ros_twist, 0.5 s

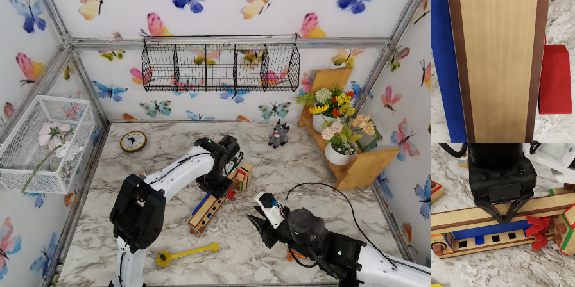R 200 -51 183, 65 63 -42, 69 -72 0, 34. L 308 59 104, 4 -6 -100, -59 -80 3, 31. Camera -120 62 867, 65 0 -76, -1 -100 0

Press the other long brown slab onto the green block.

right_twist: {linear: {x: 0.000, y: 0.000, z: 0.000}, angular: {x: 0.00, y: 0.00, z: 0.00}}
right_gripper: {position: 0.034}
left_twist: {linear: {x: 0.010, y: -0.010, z: 0.038}, angular: {x: -0.06, y: -0.08, z: 0.00}}
left_gripper: {position: 0.054}
